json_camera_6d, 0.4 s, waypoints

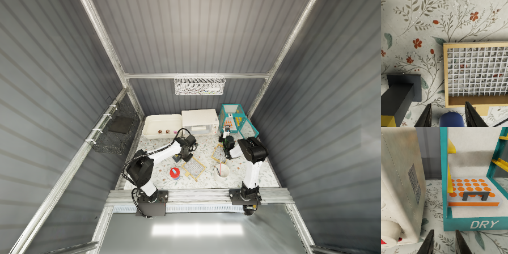R 290 50 983, 3 -64 77, 100 1 -3, 25. L -32 234 835, 9 56 83, 75 51 -42, 36. Camera 882, -1 -63 -77
{"right": {"position": [0.290, 0.050, 0.983], "rotation": [-0.009, -0.771, -0.637, 0.999, 0.015, -0.031], "gripper": 0.025}, "left": {"position": [-0.032, 0.234, 0.835], "rotation": [0.653, -0.659, 0.372, 0.752, 0.507, -0.422], "gripper": 0.036}}

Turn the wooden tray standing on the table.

{"right": {"position": [0.290, 0.050, 0.983], "rotation": [-0.009, -0.771, -0.636, 0.999, 0.015, -0.032], "gripper": 0.026}, "left": {"position": [-0.038, 0.240, 0.836], "rotation": [0.665, -0.632, 0.397, 0.743, 0.510, -0.432], "gripper": 0.036}}
